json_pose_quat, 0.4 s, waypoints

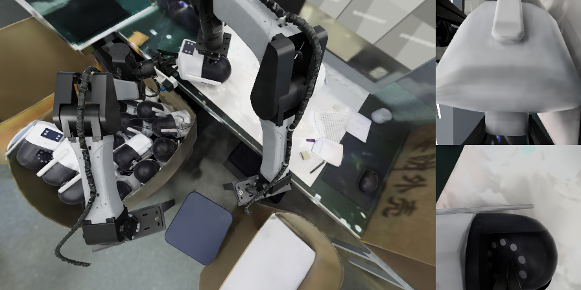R 481 -166 120, 26 -21 -94, -46 -88 7, 3. L 539 -37 65, 19 -98 1, -3 -1 -100, 40. Camera 56 -6 558, 23 -18 -96, -26 -96 12
{"right": {"position": [0.481, -0.166, 0.120], "rotation": [0.075, 0.958, -0.228, 0.155], "gripper": 0.003}, "left": {"position": [0.539, -0.037, 0.065], "rotation": [0.056, -0.076, 0.701, -0.707], "gripper": 0.040}}

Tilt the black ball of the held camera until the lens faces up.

{"right": {"position": [0.445, -0.197, 0.100], "rotation": [0.036, 0.975, -0.216, 0.022], "gripper": 0.002}, "left": {"position": [0.531, -0.039, 0.047], "rotation": [0.034, -0.093, 0.712, -0.696], "gripper": 0.025}}
